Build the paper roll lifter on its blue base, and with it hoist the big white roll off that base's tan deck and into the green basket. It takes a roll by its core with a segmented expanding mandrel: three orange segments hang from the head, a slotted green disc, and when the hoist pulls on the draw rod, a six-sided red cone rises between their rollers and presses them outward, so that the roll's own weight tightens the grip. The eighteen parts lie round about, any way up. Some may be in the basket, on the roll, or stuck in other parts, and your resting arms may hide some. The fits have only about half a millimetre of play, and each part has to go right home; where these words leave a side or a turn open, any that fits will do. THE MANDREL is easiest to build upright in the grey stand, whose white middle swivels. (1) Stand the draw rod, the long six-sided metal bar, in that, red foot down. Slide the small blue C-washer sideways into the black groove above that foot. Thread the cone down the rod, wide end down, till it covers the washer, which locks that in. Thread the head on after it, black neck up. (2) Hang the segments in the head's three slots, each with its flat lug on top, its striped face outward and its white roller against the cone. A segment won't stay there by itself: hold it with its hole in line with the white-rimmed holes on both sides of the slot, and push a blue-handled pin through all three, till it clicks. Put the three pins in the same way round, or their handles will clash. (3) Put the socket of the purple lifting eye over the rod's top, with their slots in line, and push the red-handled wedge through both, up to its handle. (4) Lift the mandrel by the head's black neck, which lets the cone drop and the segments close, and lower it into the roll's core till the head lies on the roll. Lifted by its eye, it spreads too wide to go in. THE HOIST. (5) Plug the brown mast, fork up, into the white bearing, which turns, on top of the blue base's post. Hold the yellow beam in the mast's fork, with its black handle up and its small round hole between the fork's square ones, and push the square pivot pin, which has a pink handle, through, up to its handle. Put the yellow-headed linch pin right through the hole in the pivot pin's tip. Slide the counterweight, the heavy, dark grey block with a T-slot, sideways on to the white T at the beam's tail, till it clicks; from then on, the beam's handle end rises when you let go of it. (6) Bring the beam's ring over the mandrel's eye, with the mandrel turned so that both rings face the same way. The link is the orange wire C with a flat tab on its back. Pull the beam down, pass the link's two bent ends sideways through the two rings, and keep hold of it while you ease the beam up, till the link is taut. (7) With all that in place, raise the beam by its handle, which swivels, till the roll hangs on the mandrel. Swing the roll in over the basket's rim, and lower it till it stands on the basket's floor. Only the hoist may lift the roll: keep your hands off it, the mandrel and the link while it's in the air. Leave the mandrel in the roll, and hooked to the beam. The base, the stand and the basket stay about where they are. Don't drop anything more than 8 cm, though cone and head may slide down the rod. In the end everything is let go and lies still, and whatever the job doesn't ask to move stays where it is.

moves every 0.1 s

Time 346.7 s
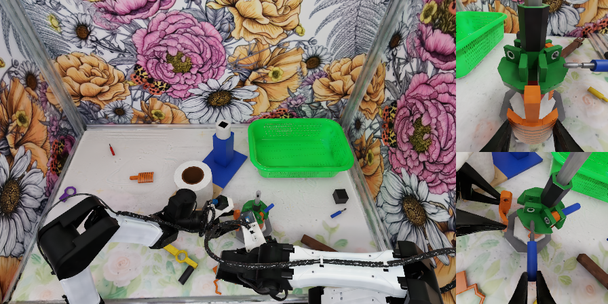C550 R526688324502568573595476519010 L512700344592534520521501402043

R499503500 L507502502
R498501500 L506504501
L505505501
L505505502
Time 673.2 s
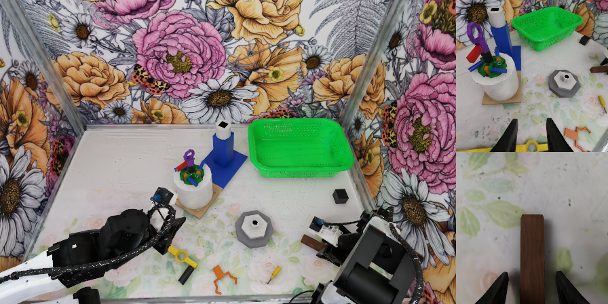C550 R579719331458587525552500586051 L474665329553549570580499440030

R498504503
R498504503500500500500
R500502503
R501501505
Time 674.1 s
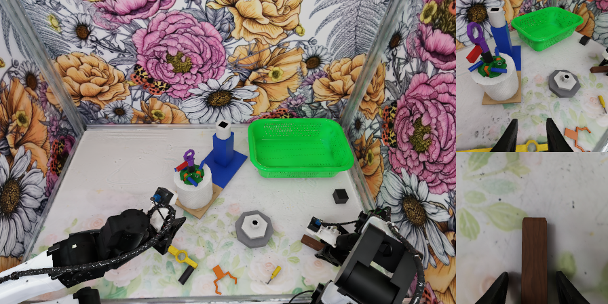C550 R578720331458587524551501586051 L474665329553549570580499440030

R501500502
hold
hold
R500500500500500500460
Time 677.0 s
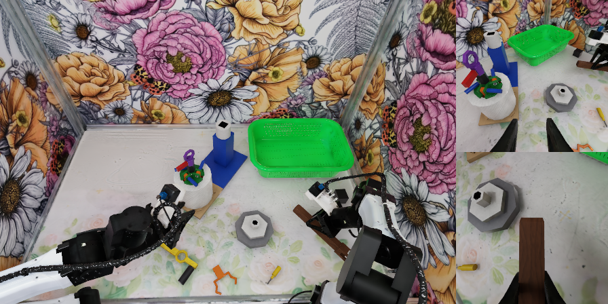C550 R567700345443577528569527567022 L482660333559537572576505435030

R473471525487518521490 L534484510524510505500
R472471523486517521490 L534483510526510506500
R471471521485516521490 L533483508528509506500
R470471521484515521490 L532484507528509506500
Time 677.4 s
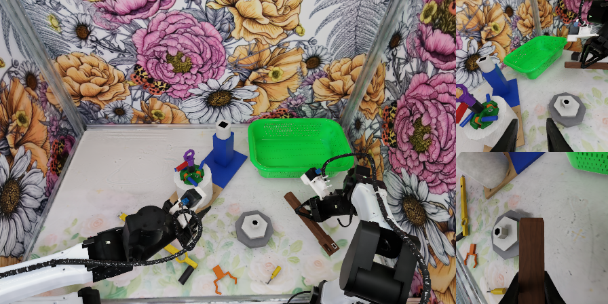C550 R559695351434571527571546553022 L491659335563528573569523431030

R469471519483514521490 L530484505528508506500
R469471518482513521490 L529483505529507505500
R469470516481512520490 L527483503529506505500
R468470515481511520490 L526484502529505505500
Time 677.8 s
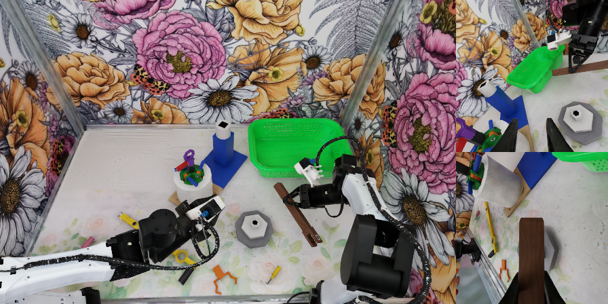C550 R548688356424562521565569532022 L501659337568515572559548435030

R467470512480510519490 L524484500530505505500
R467470511479509519490 L524485498530506504500
R468470510479508518490 L521486497530505504500
R468470509478507518490 L519486496530504504500
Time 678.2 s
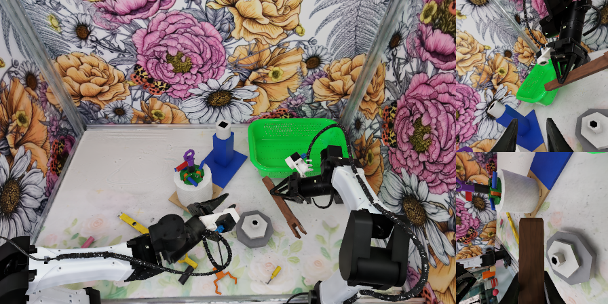C550 R538682358417553514555583510022 L508660338570503571550568447030

R468470507478506517490 L518490494528503506500
R468470506477505516490 L517495493527502507500
R471472504480503514490 L514504494520502508500
R476475503483502512490 L511510497514502509500
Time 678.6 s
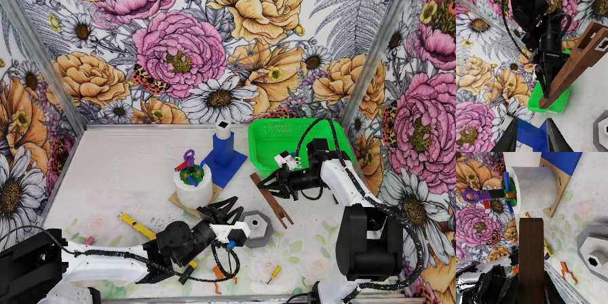C550 R529677358411546507545589490022 L513661337572496569542582461030

R482479503487502509490 L508510498510501508500
R486481503491502507490 L507509498507501506500
R487483502492501506490 L507505501505501503500
R488485502494500506490 L507501504503500501500
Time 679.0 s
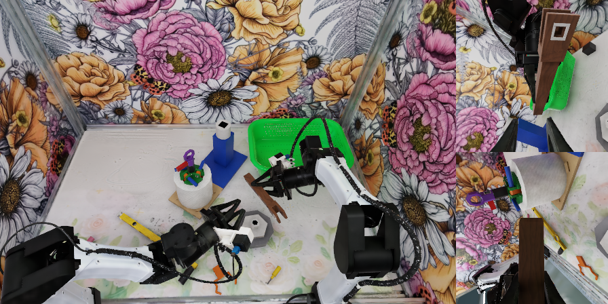C550 R523674357409542501540588474022 L514666338572497569535588467030

R489486502495500506490 L507497506
R490488502495500505490 L507493508
R492488502498500504490 L507489506502500497500
R492489502499499504490 L506487505502500497500
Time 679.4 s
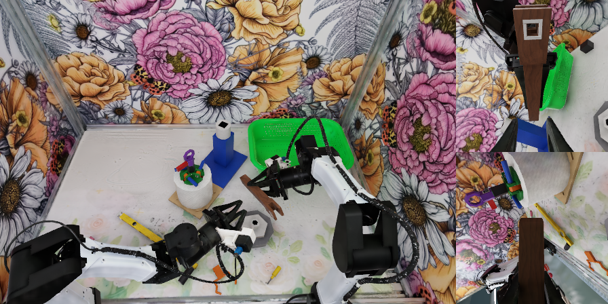C550 R521673356408540498538587468022 L515667338572499569533588467030

R492490502499499504490 L504488504502500497500
R493491503500499503490 L504489504502500497500
R495491504501499503490 L504489504502500497500
R497490505503500503490 L504489504502500497500
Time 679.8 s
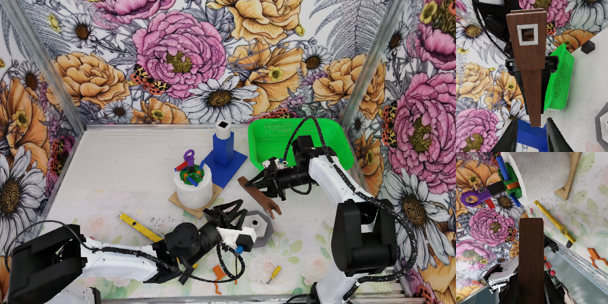C550 R519674356408539496538585464022 L516666338572497569534588468030

R498489505504500503490 L503491504
R498489504504500503490 L501494502
R498489504505499503490 L501498501
R499490504505499503490
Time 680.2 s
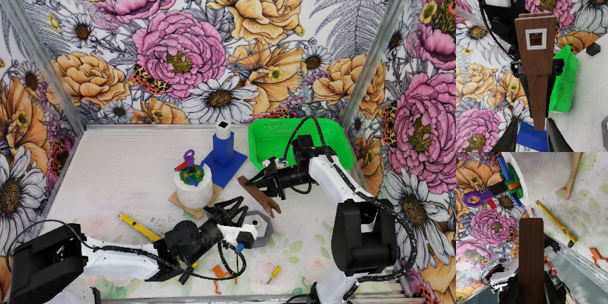C550 R519672356408538496537585463022 L516664339572495569536588469030

R499492504505499502490
R500496502504499501490
hold
hold
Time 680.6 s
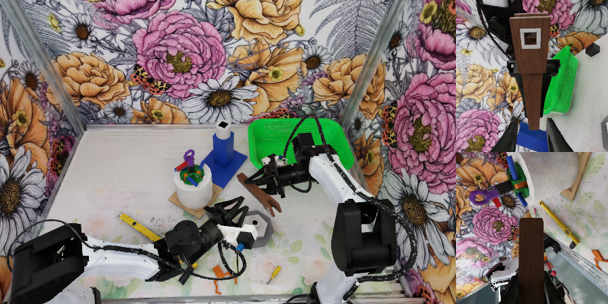C550 R519671357407537496536587466022 L517665339572495569536588469030

hold
hold
hold
L506504504499501501500
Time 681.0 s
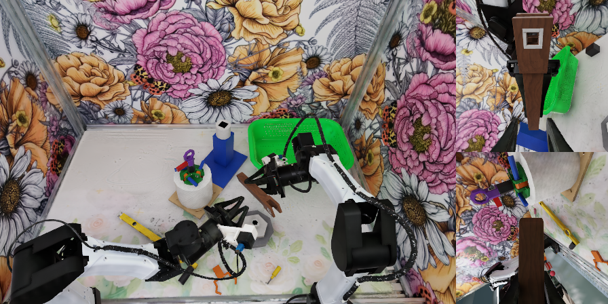C550 R519671357407537496536587467022 L517665339572495569536588469030

L513509507498502502500
L512509506498502502500
L511507507
L509503508499501500500
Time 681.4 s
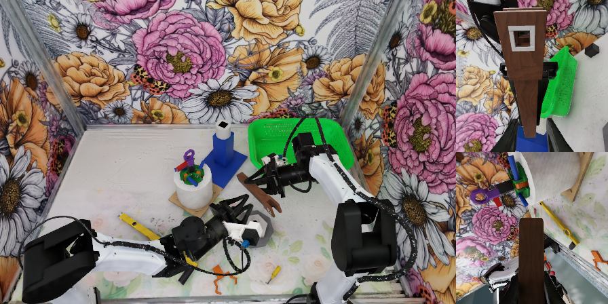C550 R519671357407537496536587467022 L520665342573496568535588469030

L510500510
L508503507
L506501504
L506501504499500500500
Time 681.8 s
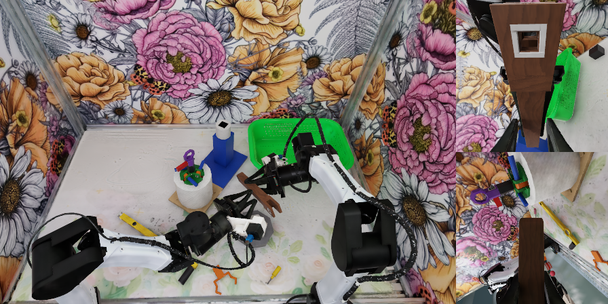C550 R519671357407537496536587467022 L523664345573494568536588469030

L506501505
L506503505
L504503505498499500500
L504503504
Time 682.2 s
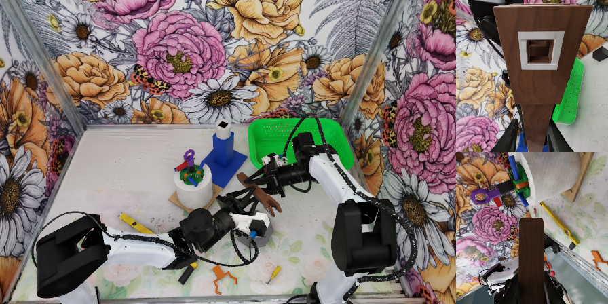C550 R519671357407537496536587468022 L525663346573493568537588470030

L502504503
L501505502
L500505502
L500505502
L500505501
L500505501
L500505501
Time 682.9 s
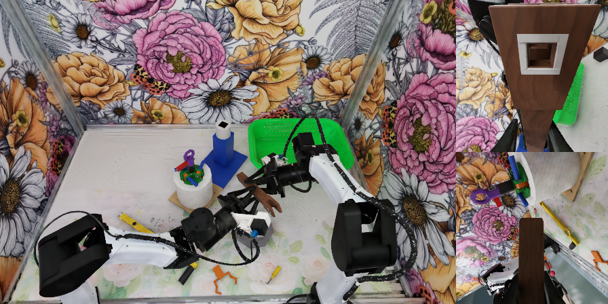C550 R519671357407537496536587468022 L525663347573493568537588470030

L499505501
L499505501
L499503501
L500502500
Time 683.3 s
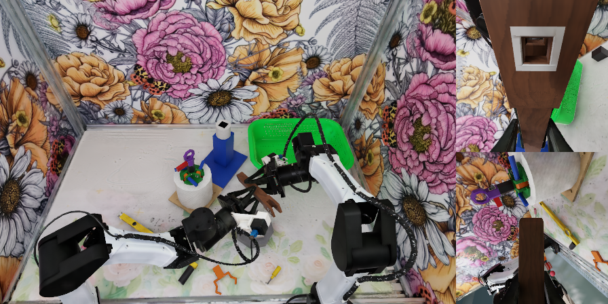C550 R519671357407537496536587468022 L525664347573494569537587468030

L500502500
hold
hold
L500500500501500500469
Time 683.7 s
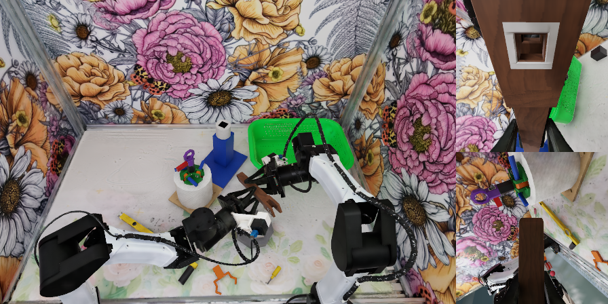C550 R519671357407537496536587467022 L525664347573495569536587468026

L500499500501500500469
L500499500501500500479
L500499499501500500479
L500499500501500500479
L500500499
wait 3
R500500500499500500514
R500500499499500500512
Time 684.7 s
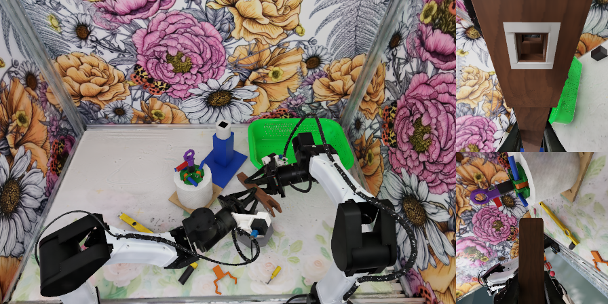C550 R519671357407537496536587467027 L525665347573495569536588468022

R500500500499500500511
L499497499
L499496499
L499496500
R505500495497500500500 L498496500
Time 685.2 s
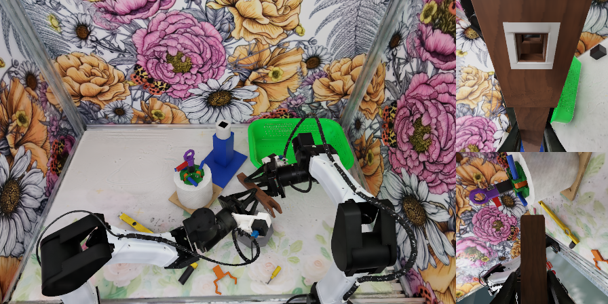C550 R519671356407537496536587466033 L525665347573495569536588469022

R511499489494499500500 L498496500
R509500489495499500500 L499496499
R512498494 L499496499
R511496497500499500500 L499497499
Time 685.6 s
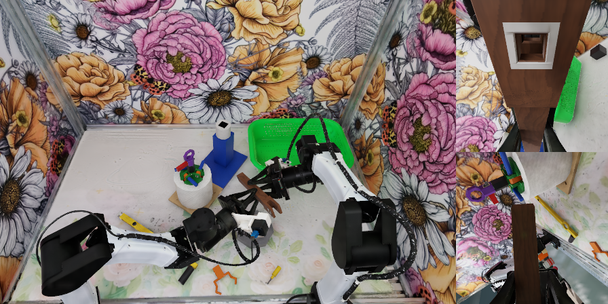C550 R521671354408538494537585462033 L525665347573495569536588469022

R511495500 L499497500
R510496501503499501500 L499497500
R508497500503499501500 L499498500
R508498501503499501500 L499498499
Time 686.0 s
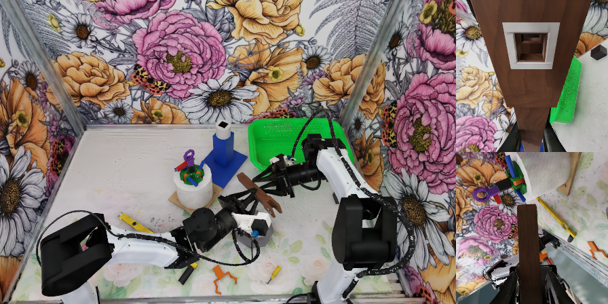C550 R525669355407537495537586463033 L525665347573495569536588469022

R507498502503499501500 L499498499
R505497504503499501500 L499498499
R504498504503500500500 L499497500
R503499503 L499497500
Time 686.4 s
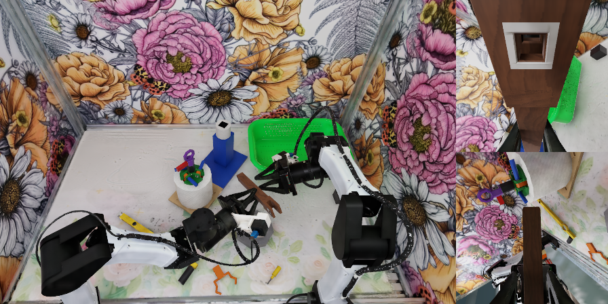C550 R526668357407537496536586465033 L525665347573495569536588469022

R502500501 L500498500
hold
hold
hold
R500504504505498498500 L500500500
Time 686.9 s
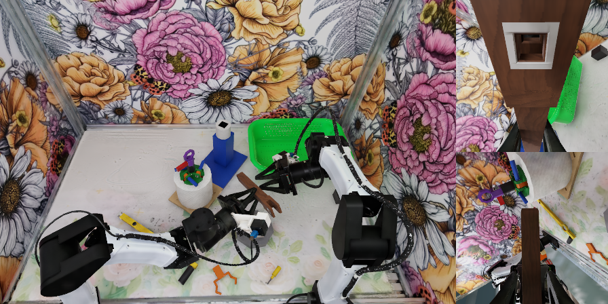C550 R526668357407537496536587465033 L525664347572494569536588469022

R498508508509498495500 L500499500
R498508510510498495500
R499509511510498495500
R499508509509498495500
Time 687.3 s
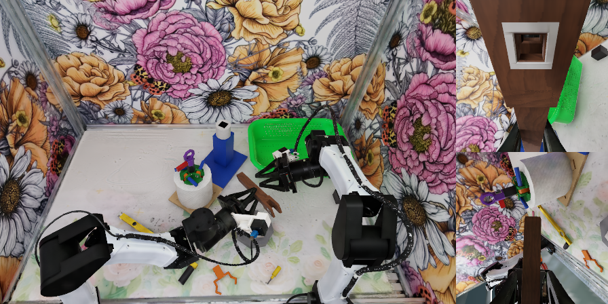C550 R527669360408539499538588473033 L525664347572494569536588469022

R499507509509498495500
R499507510510498495500
R499507511510498495500
R499507512511497495500
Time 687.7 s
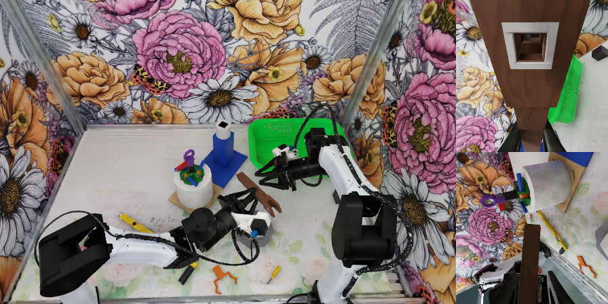C550 R527669362409541501540589479033 L525664347572494569537588469022

R498506512512497495500
R498507513512497495500
R498507513513498495500
R499507515514498495500
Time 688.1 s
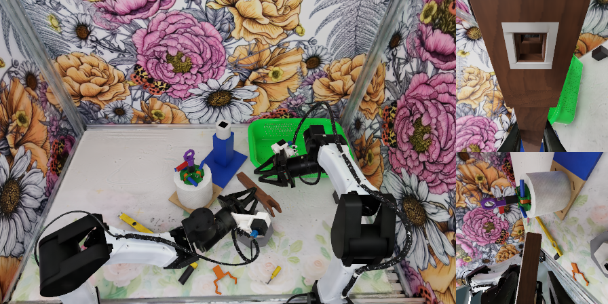C550 R526670364410543503542590487033 L525664347572494569537588469022

R499507517514498495500
R499507518515498495500
R498507519516498494500
R498506521517498494500
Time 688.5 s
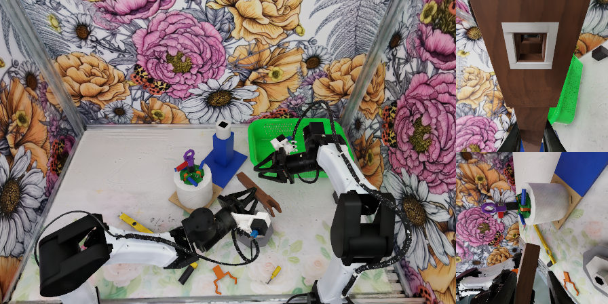C550 R526671369411544508544590499033 L525664347572494569537588469022

R498506522518498494500
R498506525519498494500
R498505527521498494500
R498509527521498493500 L502511499497501503490
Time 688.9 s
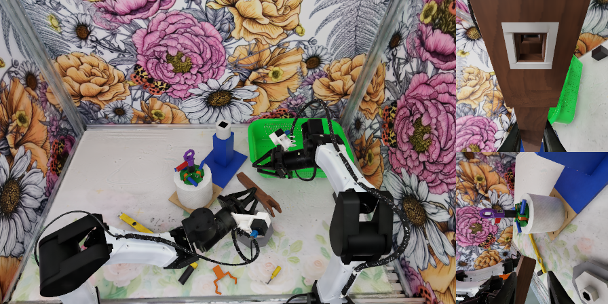C550 R526672374412545513547587513033 L525664347573494569536588469022

R498512526521498493500 L503521498494502507490
R498511529523498493500 L504522506488502507490
R497509531525499493500 L504519515483501507490
R497508532526499493500 L503502527480499502490
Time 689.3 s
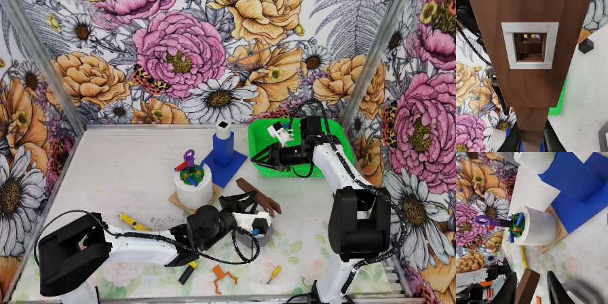C550 R525673381413546520550581530033 L525670350572507569531586459022

R497506532526500493500 L500486535480496497490
R498505529523500493500 L499483530482497495490
R498505528522500493500 L498483529483497494490
R497504528522500494500 L497486529482497494490
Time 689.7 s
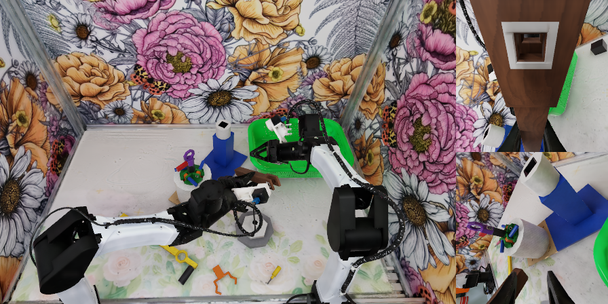C550 R525673389415544528552572546033 L524663361569514572539576448022

R497504528522501494500 L496485531482496494490
R496503527523501494500 L494483532482495493490
R496502527523501494500 L493484532482495493490
R496501527523501494500 L494489531481496493490
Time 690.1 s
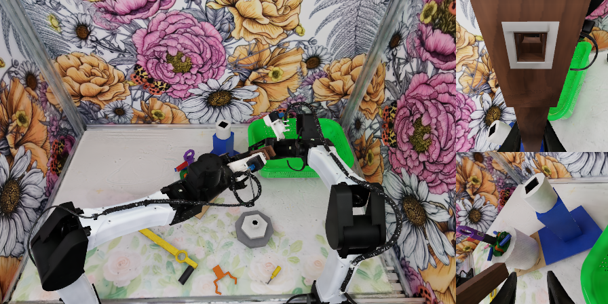C550 R524673395416541535554560558033 L521652371565517574551563441022

R497500528524502495500 L493492533481495493490
R497500527524502495500 L493497534480495493490
R497499525524503495500 L494504533480495495490
R496497525525503495500 L493508535480495495490
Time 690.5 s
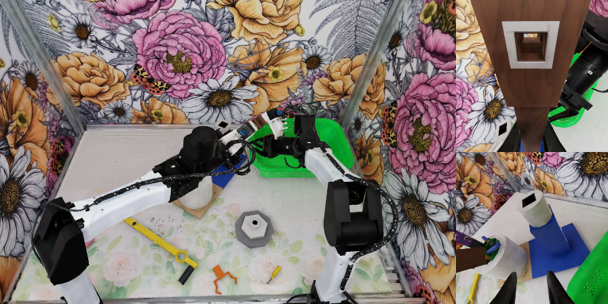C550 R523673400417537541556549567033 L517643381562519576561550438022

R496495525526503495500 L493508536480495494490
R497494524524503496500 L493509534481495494490
R497493523524504496500 L493508536482495493490
R497493521525504496500 L493508538483495492490
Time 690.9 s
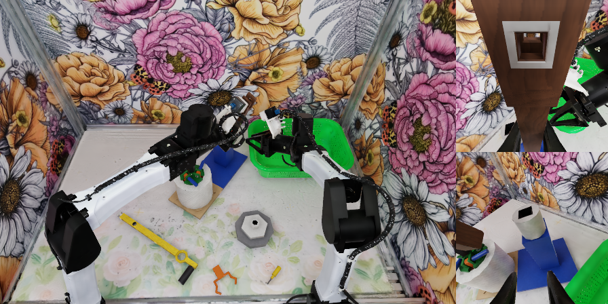C550 R522672405418531549557533575033 L512638393557524578571532438022

R497492519525504497500 L494509538484495492490
R497491518526504497500 L491509539485494491490
R497489518527505497500 L490508539486494491490
R497488516525505497500 L491508535488495492490
